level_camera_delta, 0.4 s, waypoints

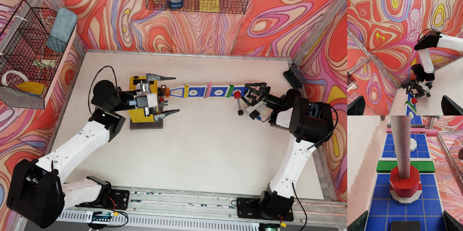R 312 756 536, -88 -1 47, 0 -100 -1, 78. L -1 503 344, 99 -14 5, 12 61 -79, 91. Camera 853, 0 88 48, 100 0 0

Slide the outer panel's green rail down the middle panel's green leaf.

R500501500500500500514 L500500500500500500501
